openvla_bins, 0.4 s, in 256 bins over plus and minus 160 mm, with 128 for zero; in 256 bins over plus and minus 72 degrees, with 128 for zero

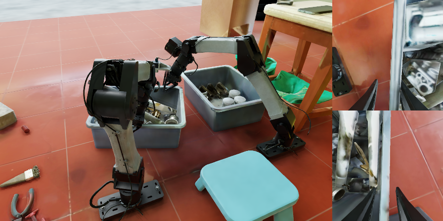R -5 -113 1052, -52 71 47, -2 -56 83, 44. L -137 69 811, -35 79 51, -3 -55 83, 44. Camera 647, 0 -81 -58

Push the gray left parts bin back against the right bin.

126 122 126 122 136 134 35 122 120 125 125 137 135 34
